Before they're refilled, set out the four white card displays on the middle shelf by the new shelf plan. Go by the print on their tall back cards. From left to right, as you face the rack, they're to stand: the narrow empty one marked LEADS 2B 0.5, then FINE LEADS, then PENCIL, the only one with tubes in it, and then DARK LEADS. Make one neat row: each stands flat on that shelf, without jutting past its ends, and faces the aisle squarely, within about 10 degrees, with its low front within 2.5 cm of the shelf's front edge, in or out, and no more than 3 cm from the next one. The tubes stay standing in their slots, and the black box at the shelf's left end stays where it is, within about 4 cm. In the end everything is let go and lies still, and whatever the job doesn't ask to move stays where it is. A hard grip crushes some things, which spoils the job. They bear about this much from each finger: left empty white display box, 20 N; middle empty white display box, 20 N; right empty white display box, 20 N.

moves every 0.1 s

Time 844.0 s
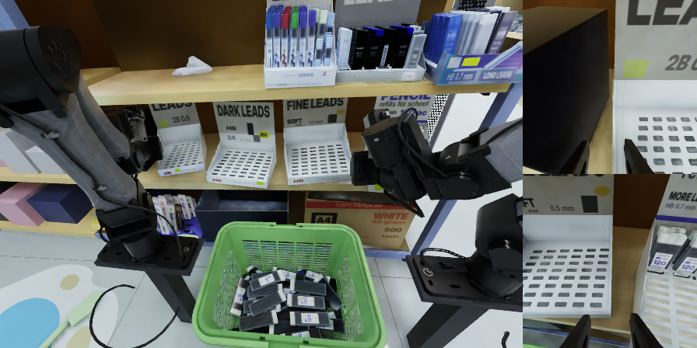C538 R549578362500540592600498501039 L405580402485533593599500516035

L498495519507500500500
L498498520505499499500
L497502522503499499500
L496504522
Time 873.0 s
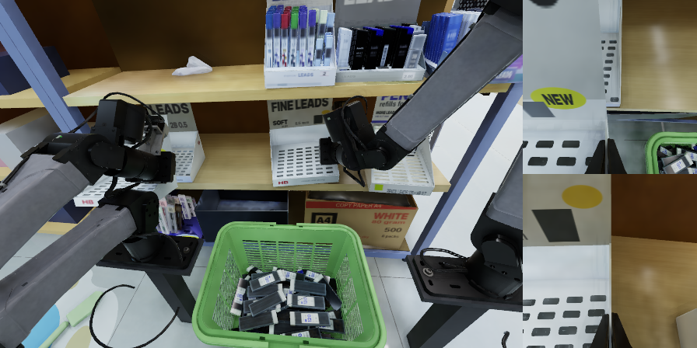C538 R537583387504542590600497497004 L431580365505568573600502492004

R480500498501510498500 L507484505504503497500
R477502499500509498500 L507484505504503497500
R473502500500508498500 L507484505504503497500
R467502499500506498500 L508484505504503497500
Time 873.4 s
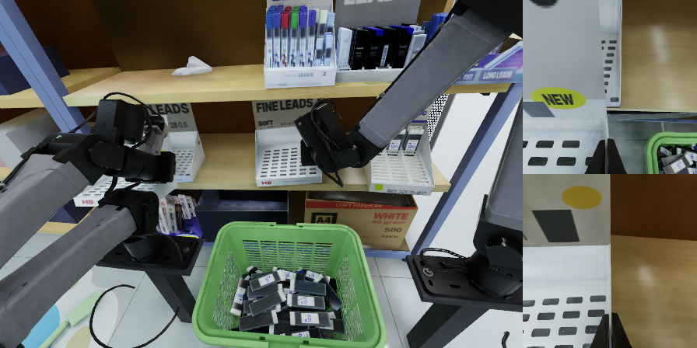C538 R527583387509542590600496492004 L431580365505568573600502492004

R468503501500507497500 L508484505504503497500
R470504502500506497500 L507484505504503497500
R468504502499506497500 L507484505504503497500
R468505502499505496500 L507484505504503497500
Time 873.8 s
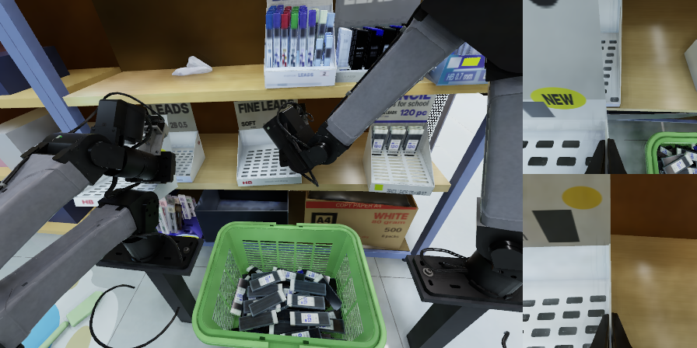C538 R514583388511542590599495490004 L431580365505568573600502492004

R469505503499505496500 L508484505504503497500
R469506503499504496500 L508484505504503497500
R469506504499504496500 L507484505504503497500
R471506504499504496500 L507484505504503497500
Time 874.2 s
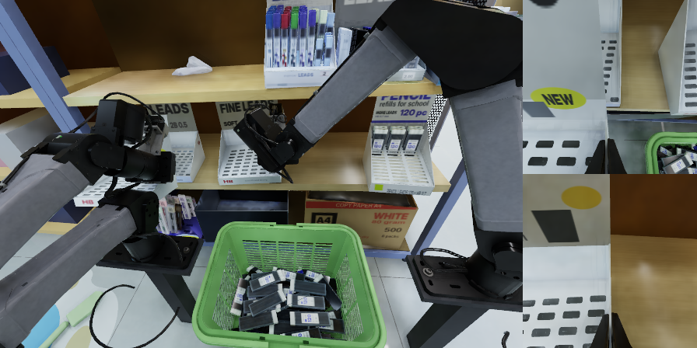C538 R501583390512542590599496489004 L431580365505568573600502492004

R474507504499503497500 L507484505504503497500
R480507504499503496500 L508484505504503497500
R484508504499503496500 L508484505504503497500
R487508503500503496500 L507484505504503497500
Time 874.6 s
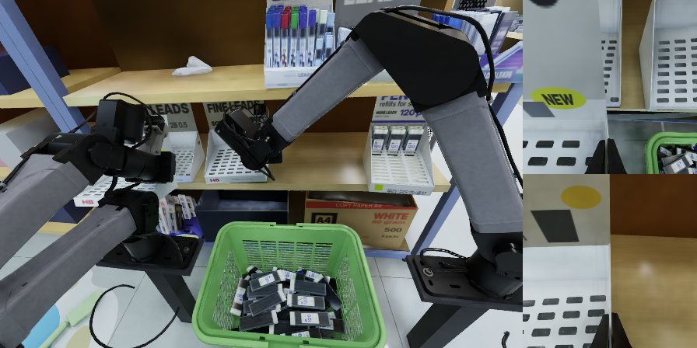C538 R492583392512543590599496489004 L431580365505568573600502492004

R494507501500502496500 L507485505504503497500
R495506500500502498500 L507484505504503497500
R495504501500501499500 L508484505504503497500
R493504502 L508484505504503497500
